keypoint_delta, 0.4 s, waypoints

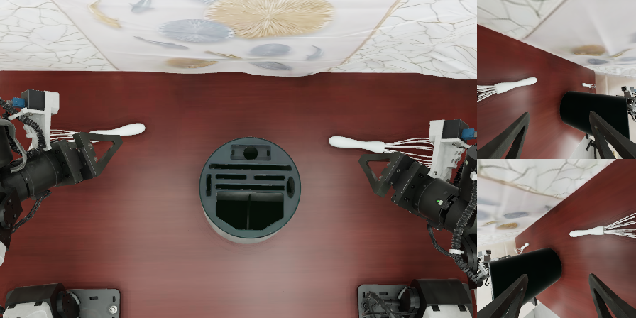R 225 796 116, -51 69 51, 72 67 -20, 85. L -221 806 157, 64 60 48, 69 -72 -2, 85. Camera 954, 0 99 16, 100 0 0

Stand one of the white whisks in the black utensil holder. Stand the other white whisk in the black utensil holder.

R530510517560554519523520434 L471512504453546537476526443
